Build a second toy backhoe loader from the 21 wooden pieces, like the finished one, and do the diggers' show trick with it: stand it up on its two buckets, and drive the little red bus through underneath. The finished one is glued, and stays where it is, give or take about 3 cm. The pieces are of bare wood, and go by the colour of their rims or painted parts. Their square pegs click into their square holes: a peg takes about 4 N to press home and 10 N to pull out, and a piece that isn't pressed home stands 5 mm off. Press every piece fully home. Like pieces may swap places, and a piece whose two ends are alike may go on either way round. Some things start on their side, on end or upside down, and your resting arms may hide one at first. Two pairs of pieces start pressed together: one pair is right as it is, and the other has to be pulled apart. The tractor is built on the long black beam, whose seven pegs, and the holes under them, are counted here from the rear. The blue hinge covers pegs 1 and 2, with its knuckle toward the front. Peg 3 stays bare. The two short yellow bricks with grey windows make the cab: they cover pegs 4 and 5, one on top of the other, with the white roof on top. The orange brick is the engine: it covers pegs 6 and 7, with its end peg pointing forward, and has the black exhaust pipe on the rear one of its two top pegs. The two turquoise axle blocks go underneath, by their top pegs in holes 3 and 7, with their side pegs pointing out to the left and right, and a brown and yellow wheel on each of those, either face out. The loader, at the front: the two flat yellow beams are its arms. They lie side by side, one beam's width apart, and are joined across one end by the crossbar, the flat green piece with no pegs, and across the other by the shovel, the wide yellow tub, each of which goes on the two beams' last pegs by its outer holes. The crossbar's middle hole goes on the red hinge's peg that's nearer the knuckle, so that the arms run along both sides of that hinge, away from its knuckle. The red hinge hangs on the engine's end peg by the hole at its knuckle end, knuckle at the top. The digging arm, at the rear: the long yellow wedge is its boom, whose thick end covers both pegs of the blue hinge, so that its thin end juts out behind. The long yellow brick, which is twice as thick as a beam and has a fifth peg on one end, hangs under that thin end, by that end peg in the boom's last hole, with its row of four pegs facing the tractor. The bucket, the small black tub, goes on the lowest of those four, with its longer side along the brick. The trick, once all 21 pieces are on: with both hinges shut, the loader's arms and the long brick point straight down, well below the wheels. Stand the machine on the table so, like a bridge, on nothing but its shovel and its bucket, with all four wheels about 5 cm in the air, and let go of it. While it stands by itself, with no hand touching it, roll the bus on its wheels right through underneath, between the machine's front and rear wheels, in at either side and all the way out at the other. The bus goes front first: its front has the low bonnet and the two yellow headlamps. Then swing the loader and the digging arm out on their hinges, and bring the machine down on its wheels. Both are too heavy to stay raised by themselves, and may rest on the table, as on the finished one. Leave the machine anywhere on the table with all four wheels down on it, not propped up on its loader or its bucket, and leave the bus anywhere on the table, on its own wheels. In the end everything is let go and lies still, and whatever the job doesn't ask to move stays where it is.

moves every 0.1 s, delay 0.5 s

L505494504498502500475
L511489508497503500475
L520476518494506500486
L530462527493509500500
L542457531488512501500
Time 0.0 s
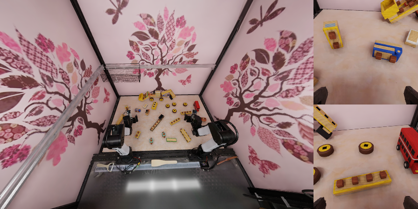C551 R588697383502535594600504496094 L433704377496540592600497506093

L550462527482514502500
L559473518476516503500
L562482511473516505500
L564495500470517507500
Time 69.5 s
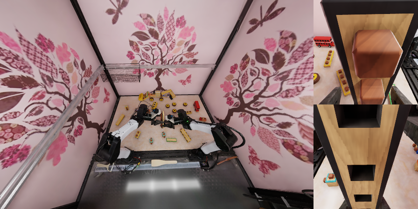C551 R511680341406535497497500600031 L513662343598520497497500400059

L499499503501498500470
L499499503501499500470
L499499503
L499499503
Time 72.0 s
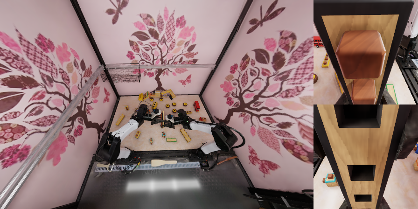C551 R511680341406535498497500600037 L513662342598520496496499400031

R530491502496503500500
R533490503496503500500 L499505503496497502490
R533493502495502500500 L499510505490495504490
R529497503494503499500 L500518507478491508490
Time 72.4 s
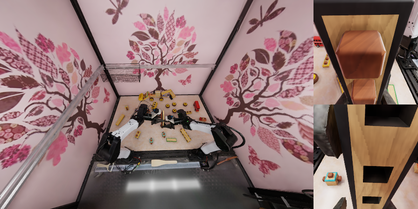C551 R511680340406535497495497600043 L513662343598520496496499400031

R525498505494504499500 L501525509467488511490
R517499505495504499500 L500533510455482515490
R511499507496504499500 L498540509447477519490
R508498508496505499500 L495545504443474521490
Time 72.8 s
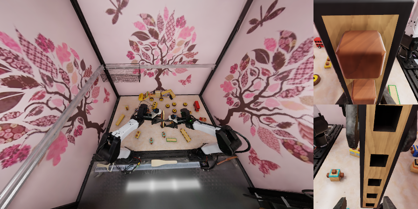C551 R519676340406533496494495600043 L514662344598521499499501400031

R507498510497506499500 L493549499441472522490
R507497511497506499500 L488551493442470524490
R507497512497506499500 L485551489442469525490
R506497512497506499500 L481550484444467526490
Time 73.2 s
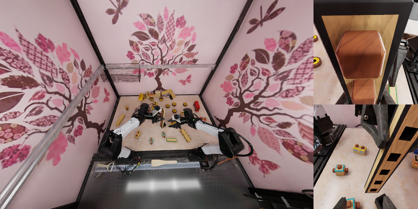C551 R523676339406533494492497600043 L513668350594532508518473405031

R506496512497507499500 L477550480446466527490
R506496513498507499500 L473550474448465529490
R506496513498507499500 L470550470450465531490
R506496513498507499500 L466548466453464533490
